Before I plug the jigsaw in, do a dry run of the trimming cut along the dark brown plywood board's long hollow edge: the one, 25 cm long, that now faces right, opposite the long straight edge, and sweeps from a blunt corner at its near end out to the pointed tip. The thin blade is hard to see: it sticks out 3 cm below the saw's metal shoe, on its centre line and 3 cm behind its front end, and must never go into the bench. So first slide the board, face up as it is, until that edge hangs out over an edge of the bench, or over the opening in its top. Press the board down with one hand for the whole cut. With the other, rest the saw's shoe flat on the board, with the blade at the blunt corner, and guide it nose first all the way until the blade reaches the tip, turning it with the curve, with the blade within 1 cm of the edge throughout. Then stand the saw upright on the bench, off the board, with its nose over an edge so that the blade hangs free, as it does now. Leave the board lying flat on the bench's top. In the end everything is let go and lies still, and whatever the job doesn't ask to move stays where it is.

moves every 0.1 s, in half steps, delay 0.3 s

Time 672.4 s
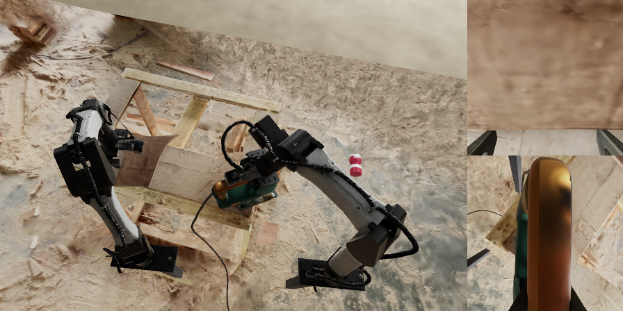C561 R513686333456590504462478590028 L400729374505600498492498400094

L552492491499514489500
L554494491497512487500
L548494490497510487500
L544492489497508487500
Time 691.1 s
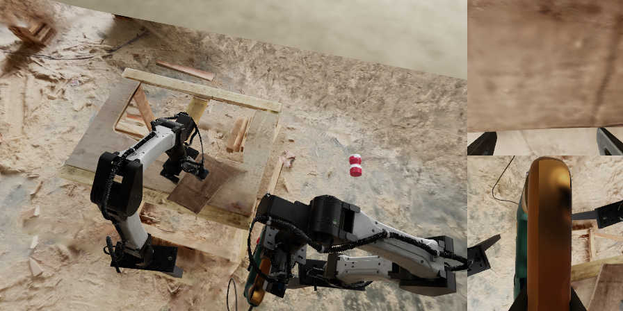C561 R524677275466591474409476534028 L460729356502600492452493413094

L598492466504484485500
L598492464504480485500
L601492462504478485500
L601492462504474485500
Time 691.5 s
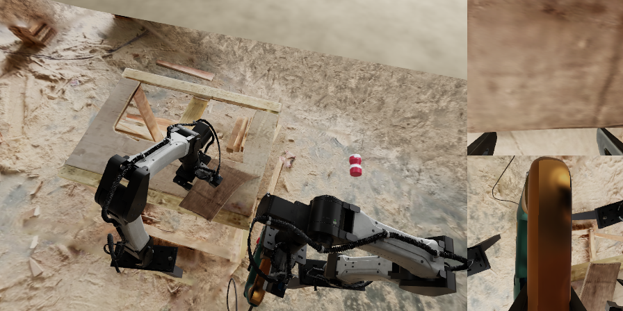C561 R524677275466591474409476534028 L471729350501600492453494412094

L601492462504470485500
L597492468504468485500
L596492471504466485500
L588492480505466483500
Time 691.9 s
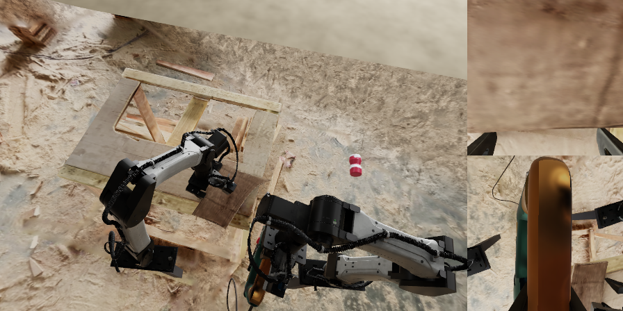C561 R524677275466591474409476534028 L481729344501600493458494409094

L586492487505470483500
L578492496505474483500
L574492503505478483500
L564492507505484483500
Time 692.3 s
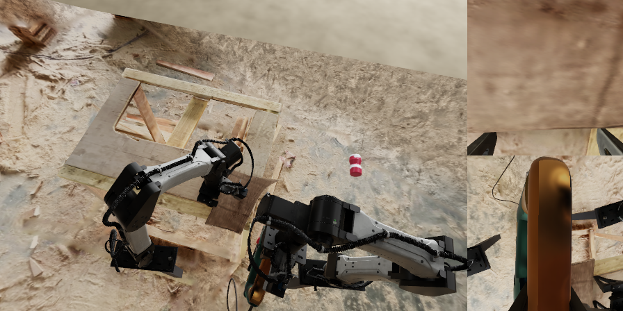C561 R524677275466591474409476534028 L489729337500600494469494405094

L558492509505490481500
L546482512505494481500
L540472515505496481500
L536456512502496469500
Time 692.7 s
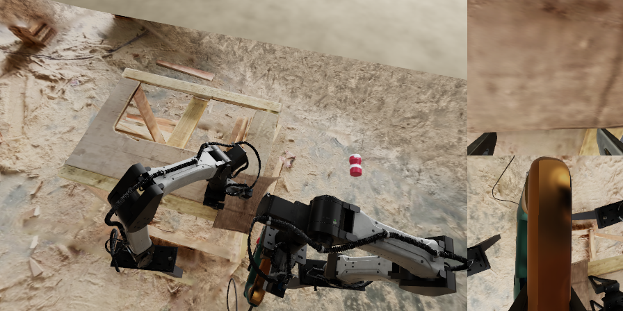C561 R524677275466591474409476534028 L492729335500600494478494403094

L535438509499498458500
L538426504496500445500
L538420498496502437500
L539428492494506434500
